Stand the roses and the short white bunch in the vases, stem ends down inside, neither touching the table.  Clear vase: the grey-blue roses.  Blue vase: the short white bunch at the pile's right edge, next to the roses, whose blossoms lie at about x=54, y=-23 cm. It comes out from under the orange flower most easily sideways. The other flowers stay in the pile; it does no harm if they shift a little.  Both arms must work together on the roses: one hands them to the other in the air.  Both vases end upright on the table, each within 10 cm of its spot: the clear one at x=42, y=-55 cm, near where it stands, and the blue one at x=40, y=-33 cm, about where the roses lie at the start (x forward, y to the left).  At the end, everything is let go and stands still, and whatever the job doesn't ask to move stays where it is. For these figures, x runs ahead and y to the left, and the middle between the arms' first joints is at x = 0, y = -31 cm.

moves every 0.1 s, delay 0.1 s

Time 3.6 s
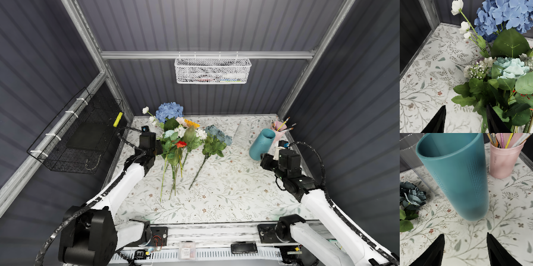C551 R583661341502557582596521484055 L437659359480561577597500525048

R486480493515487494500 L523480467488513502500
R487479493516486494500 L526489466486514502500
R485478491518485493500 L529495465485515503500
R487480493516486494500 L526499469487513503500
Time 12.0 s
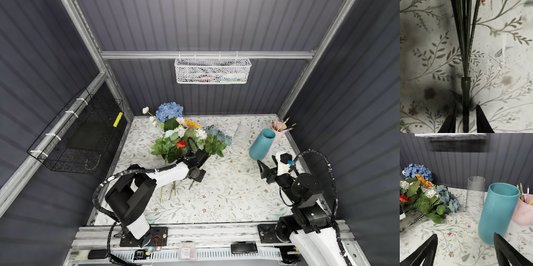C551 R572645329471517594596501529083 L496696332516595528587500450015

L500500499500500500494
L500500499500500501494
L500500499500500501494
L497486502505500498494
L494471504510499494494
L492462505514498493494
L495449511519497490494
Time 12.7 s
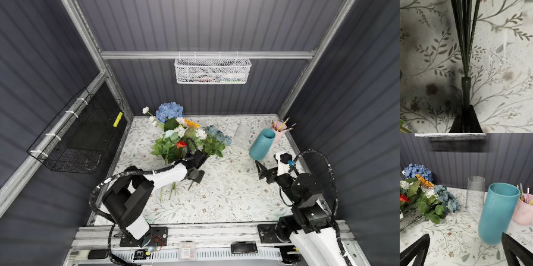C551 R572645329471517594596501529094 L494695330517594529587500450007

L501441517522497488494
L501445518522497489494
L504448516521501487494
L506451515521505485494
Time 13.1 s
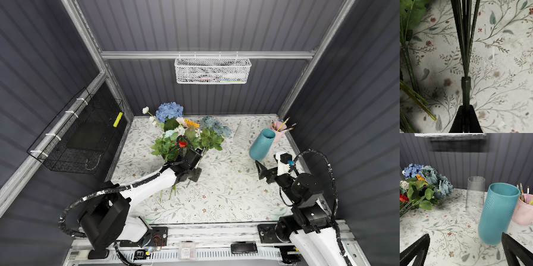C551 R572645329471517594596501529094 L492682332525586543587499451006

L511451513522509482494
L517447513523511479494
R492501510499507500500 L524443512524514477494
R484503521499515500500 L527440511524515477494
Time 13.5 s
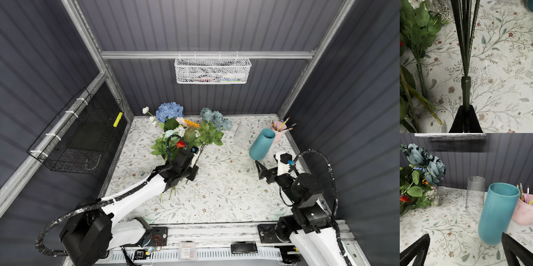C551 R572645329472517594596501529094 L492674333539575553584495446006

R479504530499522500500 L528438510524515476494
R489500536500530501500 L527437509525516476494
R498487538505536503500 L527436508525516475494
R499472539510537506500 L526434507526516475494
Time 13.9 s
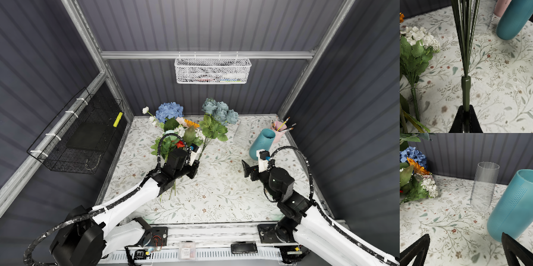C551 R560655336482530594598495520094 L498664335558558557575490435006

R494468538512536508500 L526431505526516475494
R491473535511535508500 L526428503527516475494
R490478533510534508500 L524427502528516475494
R489484531508532507500 L523429500527517475494
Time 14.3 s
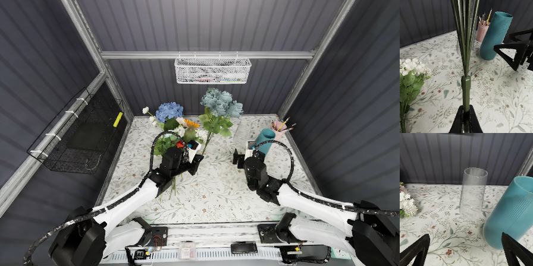C551 R555653349511526596599493491094 L504653337574536557564487424006

R496488519506524506500 L517444499521513481494
R496493515504522504500 L515450497519512482494
R497498512502520501500 L514452496518511483494
R492501514500519500500 L512454497517510484494
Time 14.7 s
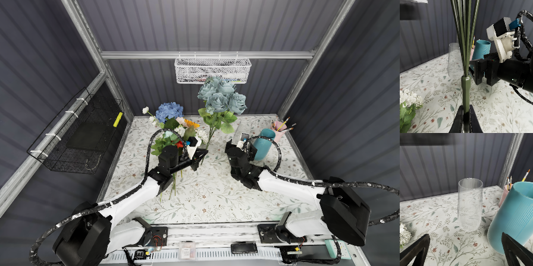C551 R551650357531522593595500468094 L509642338585515551553490416007

R495505509499514498500 L509460496515508486494
R501504501499510498500 L507460495514507487494
R505503497499506497500 L506461496513506488494
R503502497499504497500 L505464496512506489494
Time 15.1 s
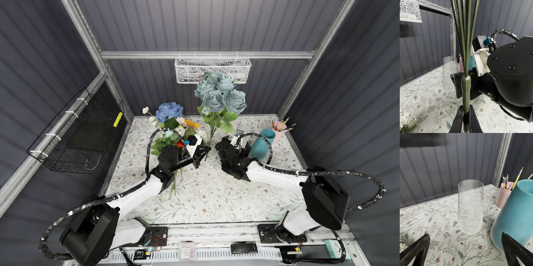C551 R549650361541522588591501458094 L512636339589502546546493412007

R501501498499503497500 L505466497511505489494
R501501498499503498500 L505465497511505490494
R500500499499503498500 L504465497511505490494
R500500499499502498500 L504463497512505490494
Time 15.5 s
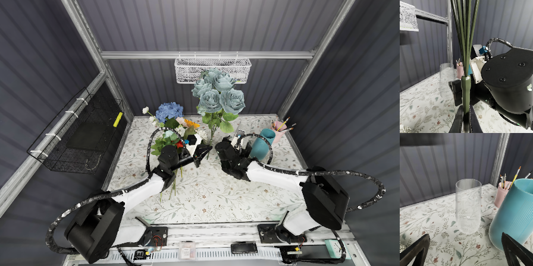C551 R549651361542522588590501456094 L513634338590496542542494410007

R499499499500502498500 L503465498511504491494
R499500499500502498500 L502467498510503492494
R499500499500502497500 L501469498509502493494
R499500499500502498500 L501471498508501494494
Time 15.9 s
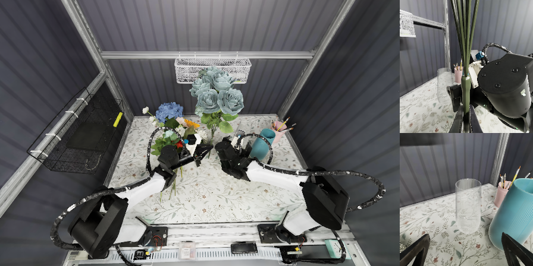C551 R550651361542522588590501456094 L514632338591491540539496408007

R499500499500502498500 L501473499507501494494
R500500500500502498500 L501474499507501495494
R500500500500502498500 L501474499507501495494
R499500499500502498500 L501475499506501495494
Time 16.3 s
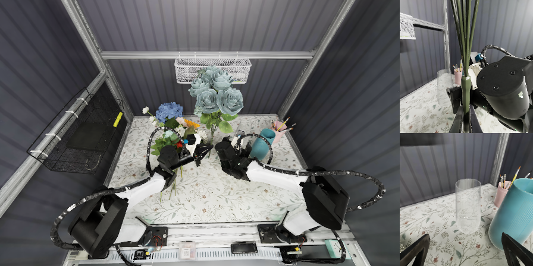C551 R549651360542522588590501456094 L514631338591490539539496408007

R499500500500502498500 L501475499506501495494
R499500500500502498500 L501475499506501495494
R499500500500502498500 L501475499507501495494
R499500500500502498500 L501475499507501495494
R499500500500502498500 L500478499506500496494
L500483499504500496494
L500485499504500497494
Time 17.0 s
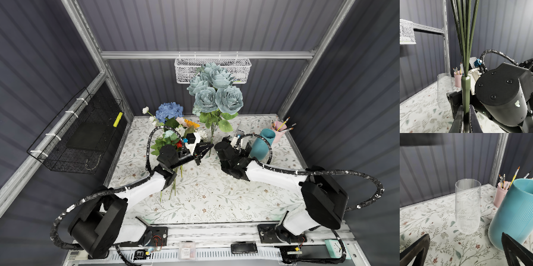C551 R549651361543522587590500456094 L514628338591488539539497408007

L500485499504500497494
L500485499504500497494
L500485499504500497494
L500485499504500497494
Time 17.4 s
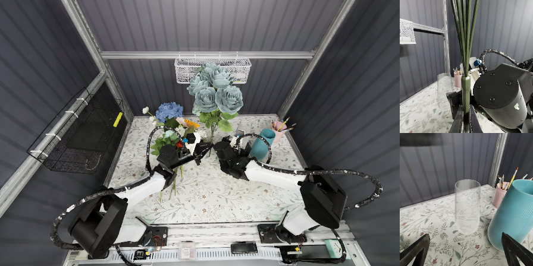C551 R549650361544521587589500455094 L514628338591488539539497408007

L500485499504500497494
L500485499504500497494
L500486499504500497494
L500489499503500498494
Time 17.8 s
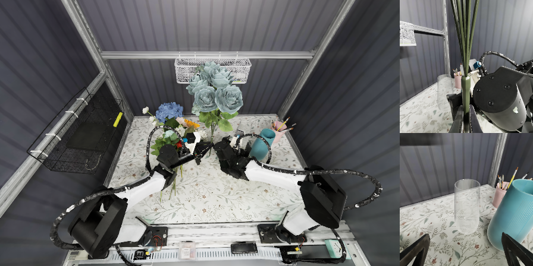C551 R549651360545521587589499455094 L514627338591486538539498408007

L500494498
L500496498
L500497498
L500497498
R507502513 L500497498
R514505526 L500497498
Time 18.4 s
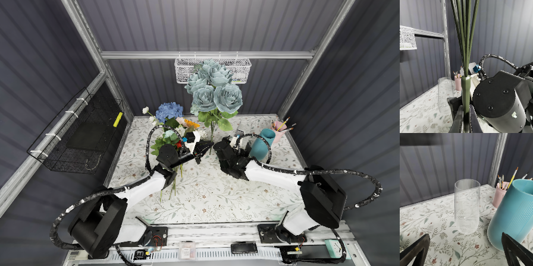C551 R549651361545521587589499455094 L514626338591485538539499408007

R519507536 L500497498
R516506530 L500497498
R512504531500497500500 L500497498
R511504534500496501500 L500497499
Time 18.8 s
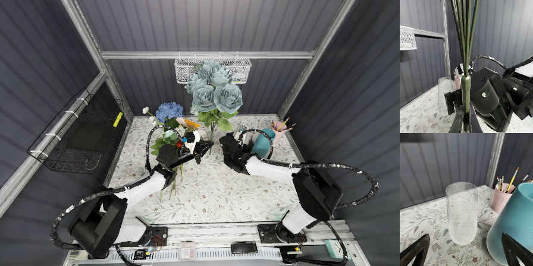C551 R556653369548522585587499451094 L514626338591485538539499408007

R514505541500496501500 L500497499
R511502532501496501500 L500498499
R508500529502495501500 L500498499
R506499527502495501500 L499498500
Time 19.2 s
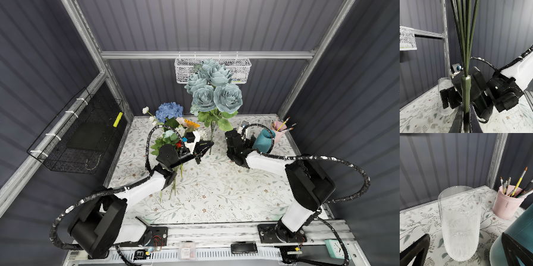C551 R562656378548523584587497451094 L514625338591484538539499408007

R505500529502495501500 L499498500
R505500522502496501500
R505499518502497501500 L500498499
R503498516502497501500 L500498499
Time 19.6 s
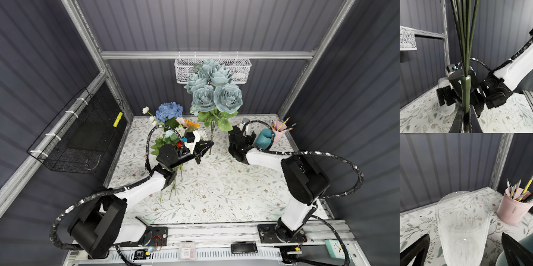C551 R564658385547523585588498452094 L514625338591484538539499408007

R503497517502497501500
R503499516502497501500
R505499514502497501500
R505499513502497501500
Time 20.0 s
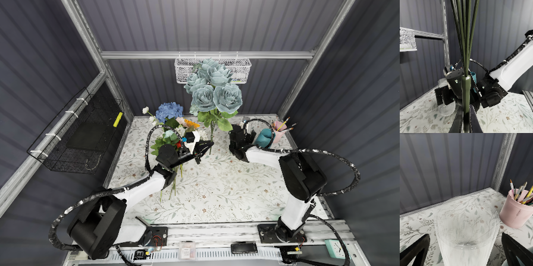C551 R565658389546523586588498453094 L514625338591484538538500408007

R503498513502497501500
R503497514502497501500
R502497511502498501500
R501497508
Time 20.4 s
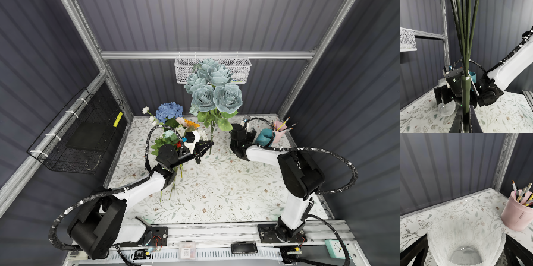C551 R566659391546523586588498453094 L514625338591484538538500408007

R500497506
R500497505
R500498505
R500498504
R500498504
R500498504
R500498504
R500498504
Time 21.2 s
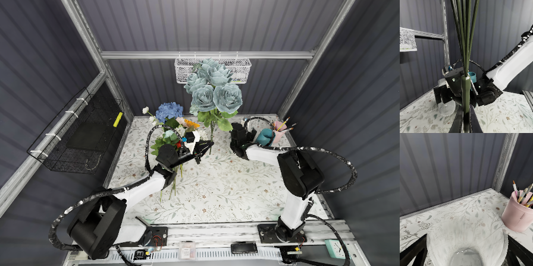C551 R566658391546523586588499453094 L514625338591484538538500408007

R501498504
R501499503
R501500502
hold
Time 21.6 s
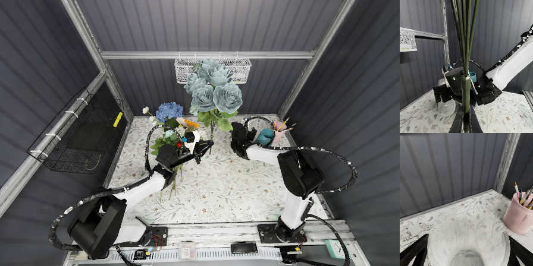C551 R566658392545522587589500454094 L514625338591484538538500408007

hold
hold
hold
R500500500500500500460
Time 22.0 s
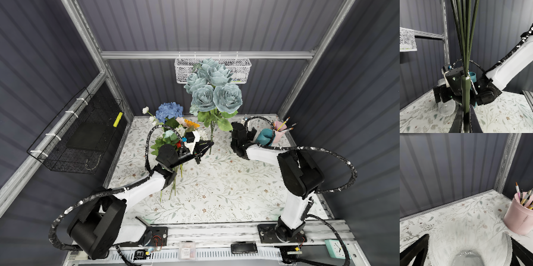C551 R566658393544522587589500455094 L514625338591484538538500408007

R500500500500500500460
R500500500500499500460
R499500500500499500460
R499501500500499500460
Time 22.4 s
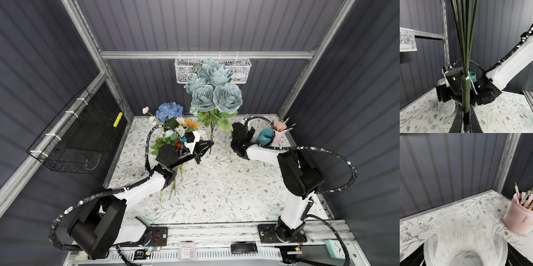C551 R567658393545522587589499454073 L514625338591484538538500408007

R500500499500500500460
R499477500504500502490
R499454500507499503490
R498432498511499505490
R498410496516500507490
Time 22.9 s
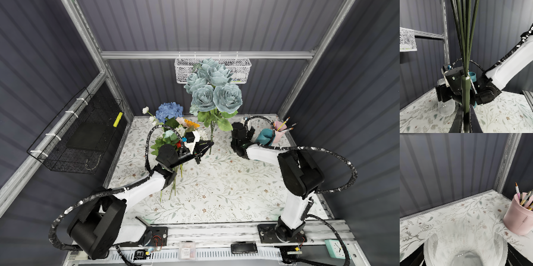C551 R566658393544523587589498455073 L514625338591484538538500408007

R500412496518501508490
R502416497519502508490
R498426488519496508490
R492435479517490506490
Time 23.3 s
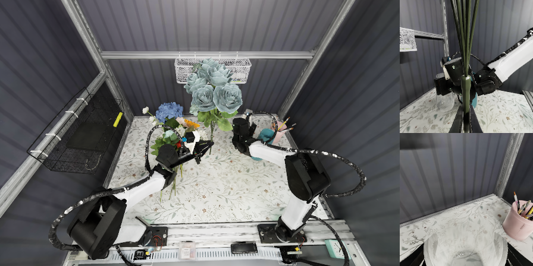C551 R566649393542522588590500457073 L514625338591484538538500408007

R488445471516485506490
R484450469516483506490
R481455472517482507490
R480458475518481507490
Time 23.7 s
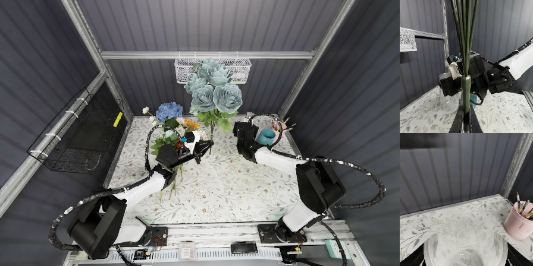C551 R563649385530524593595498470073 L514625338591484538538500408007

R484467481517486507490
R487474487516491507490
R490476494515496507490
R493477498514498508490
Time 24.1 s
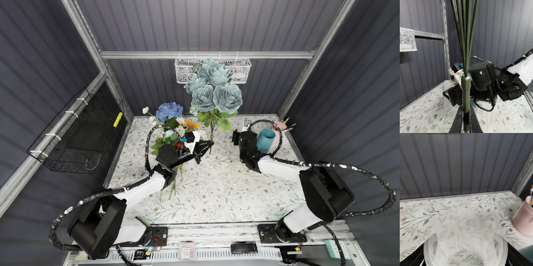C551 R559656379517527595599496484073 L514625338591484538538500408007

R495479502513500507490
R496484503510500506490
R497489502508501504490
R498494500505501503490
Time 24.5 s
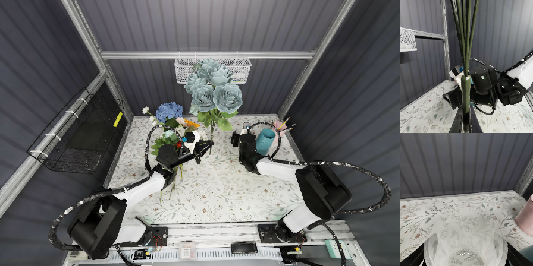C551 R558658379515525596599498485073 L514625338591484538538500408007

R498497499504501502490
R499498498503500502490
R499501498502500501490
R499504497500500501490
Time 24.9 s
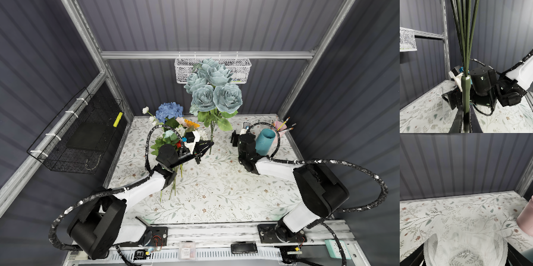C551 R558658380515523596599499484073 L514625338591484538538500408007

R499507497
R499509497498500500490
R499512496
R499513496497500499490
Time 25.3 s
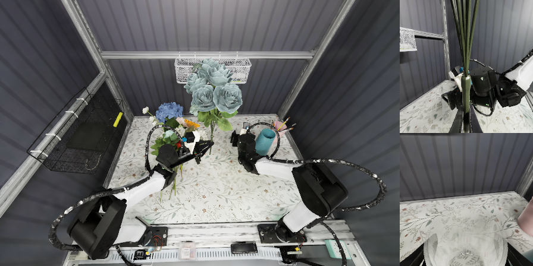C551 R558658380515522596599499484073 L514625338591484538538500408007

R499513496497500499490
R500513495496500499490
R500513495496500499490
R500513495496500499490
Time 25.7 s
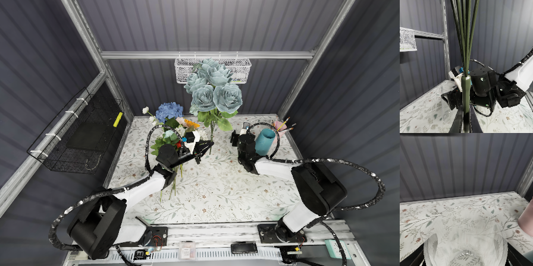C551 R558658380516522596599500484073 L514625338591484538538500408007

R500513495496500499490
R500513495496500499490
R500513495496500499490
R500513495496500499490
R500513495496500498490
R500512495496500498490
R500512495496500498490
R499512495496500498490
R499512495496500498490
R499512495496500498490
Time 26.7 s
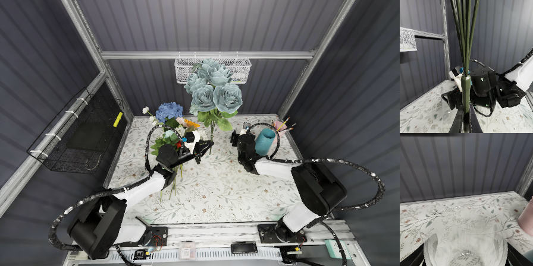C551 R558658380516522596599500484073 L514625338591484538538500408007

R499512495496499498490
R500512496496499498490
R499512496496499498490
R499512496496499498490
R499512496496499498490
R499512495496499498490
R499512495496499498490
R500512496496499498490
R500512496496499498490
R500512496496499498490
R500512496496499498490
R500511496496500498522
R500511496496500498522
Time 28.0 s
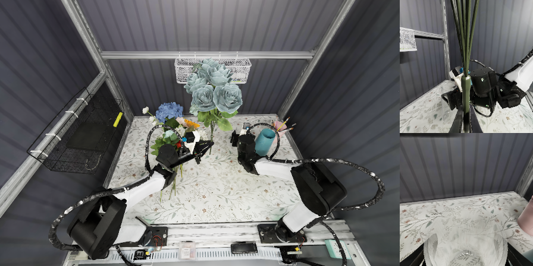C551 R558658380516521596599500484074 L514625338591484538538500408007

R500511496496500498520
hold
R499489502503500502500
R499486502504500503500
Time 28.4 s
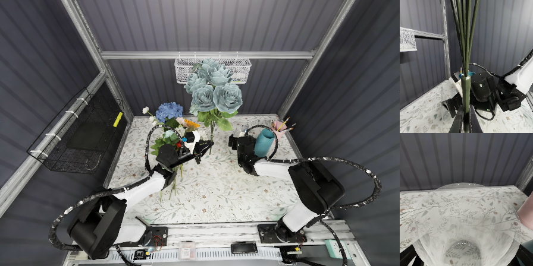C551 R558665378516528595599495484094 L514625338591484538538500408007

R496481488505500503500
R494476475505500503500
R493469463507501504500
R496458462509501505500
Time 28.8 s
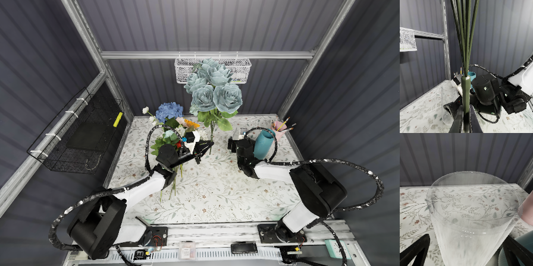C551 R556665373514529595599494487094 L514625338591484538538500408007

R500455463509502505500
R503461468508502504500
R503462472507495504500
R504462475506488504500
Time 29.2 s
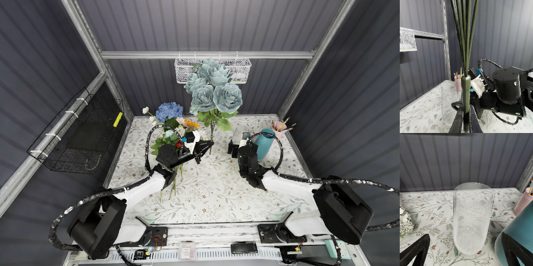C551 R553655360509523597600499491094 L514625338591484538538500408007

R502458476506482504500
R497453478507477503500
R494455479506475502500
R492460478505474500500
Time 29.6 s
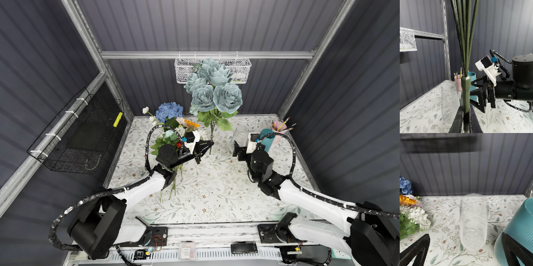C551 R554644353493518598600504507094 L514625338591484538538500408007

R490463476504472500500
R489462474505471500500
R489459473505471500500
R487453472507470501500
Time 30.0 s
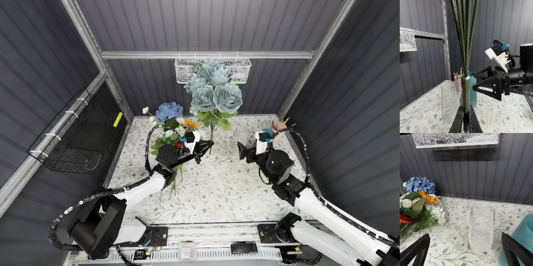C551 R553635347470516594595506530094 L514625338591484538538500408007

R486447472508470502500 L508500502
R486446470509469502500 L517500504
R486447467509469502500 L524501506
R487448465509469502500 L526504508
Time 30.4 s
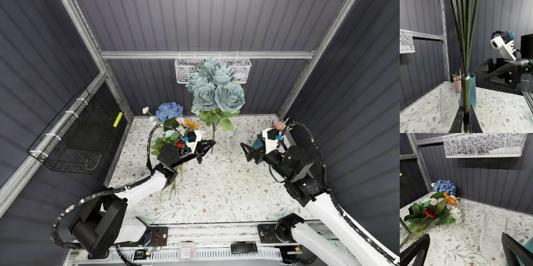C551 R552624341447513584585507552094 L517623338592483537537500407007

R488458471508476502500 L516506508
R489460471509477502500 L513505508
R491462472509479501500 L513505508
R493460474509480501500 L515504508
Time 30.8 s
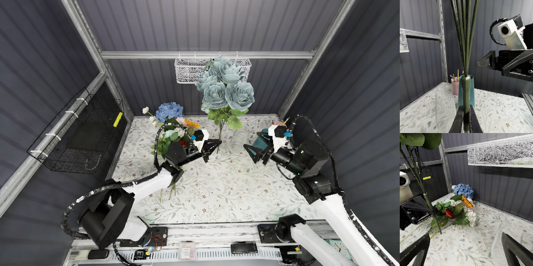C551 R549616335429509570571509570094 L523624339592483536537499407007

R496464479509486501500 L511505507
R495469480509487501500 L505506506
R496473482508489500500 L502505504
R498472484508490500500 L502505503
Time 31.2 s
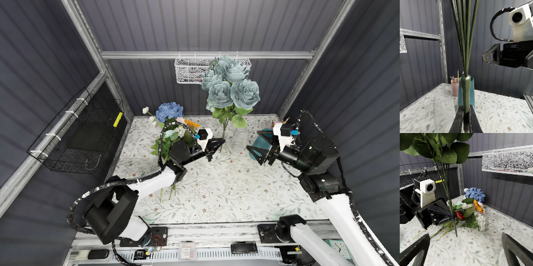C551 R548610330420506560560508579094 L526624340591483537537499407007

R499470484509491500500 L502505503
R500473485509492500500 L502505503
R500475486508493500500 L502505503
R500474486508493500500 L501505502
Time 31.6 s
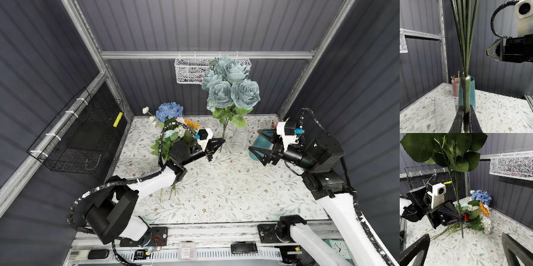C551 R547607327416504554554507584094 L526624340591483537538499407007

R500475487508494500500 L501504502
R500478489508496500500 L500502501
R501481491507497500500
R501482492507498500500
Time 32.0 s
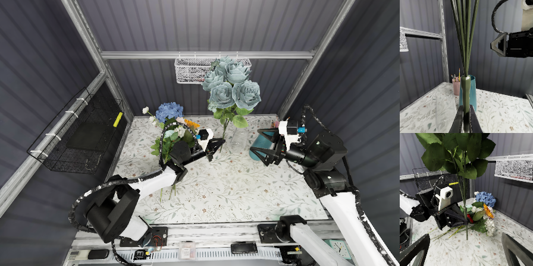C551 R547604325413503549549507587094 L526625341591484538538500408007

R502482493507499500500
R502482493508500500500
R502482494508500500500
R502482494508500500500
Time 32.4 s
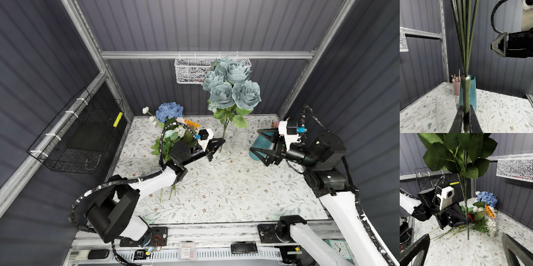C551 R547605325412503548548507587094 L526625341591484538538500408007

R502483494507500500500
R502482494508500500500
R502482494508500500500
R502482494507500500500
R503482494508501500500
R503482494508501500500
R502482494507501500500
R502483495507501500500
R502483495507501500500
R503483496507501500500
R503483496507501500500
R503483495507501500500
R502482495507501500500
R502483495507501500500
R503483495507501500500
R503482495507501500500
R503483495507501500500
R502483495507501500500
R489483502508501500461
R476483509508501501461
R466482515509501502479
R476479517509504502500
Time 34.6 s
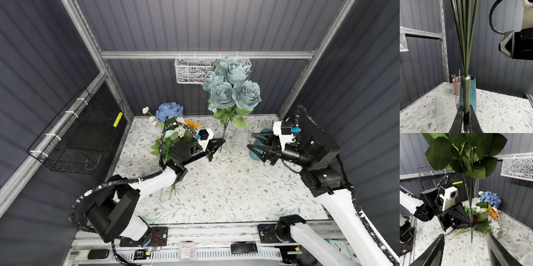C551 R541606326410504544544508589056 L526625341591484538539500408007

R479474519511507503500
R478469519512507504500
R475464516514505505500
R479466517512505506500
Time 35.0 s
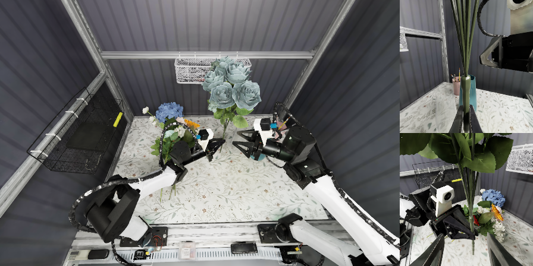C551 R530609332410507544544509589055 L526625341591484538539500408007

R490468513511506506500
R493466510511505506500
R494464508511505506500
R492464508511504505500
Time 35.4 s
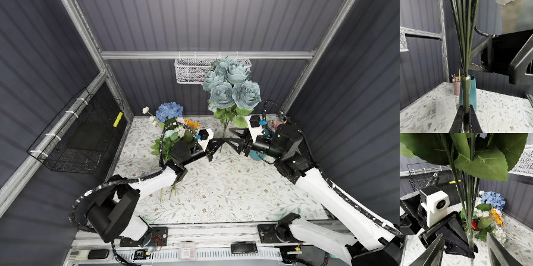C551 R524610336411506546546508588055 L526625341591484538538500408007

R493468507510503505500
R495469506509503505500
R497469505509503505500
R496468504509502505500
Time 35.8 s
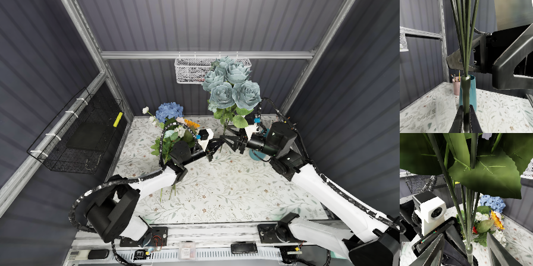C551 R520609339412506547547507588055 L526625341591484538539500408007

R496467504509502505500
R497468503509502505500
R500469501509502505500
R502469500509502505500
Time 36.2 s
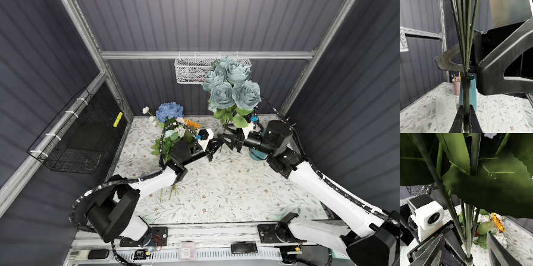C551 R518609340412506547547507588055 L526625341591484538539500408007

R503469499509502505500
R503469499509502505500
R503469499509502505500
R503469499509502505500
